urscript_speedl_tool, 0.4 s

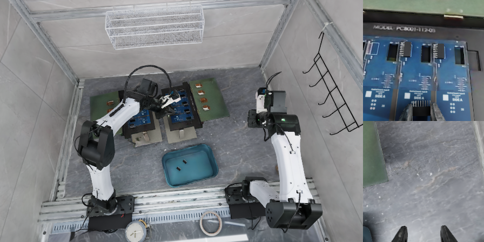R 293 729 405, 2 83 56, 100 -1 -2, 32. L -58 839 505, 67 72 18, 28 -2 -96, 19. Camera 973, -1 88 47, 100 1 0

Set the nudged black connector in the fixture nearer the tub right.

speedl(in_tool([0.000, 0.000, 0.000, 0.00, 0.00, 0.00]), a=5) # right
rq_move(161) # right
speedl(in_tool([0.010, -0.028, 0.029, 0.95, -0.17, -1.02]), a=5) # left
rq_move(222) # left
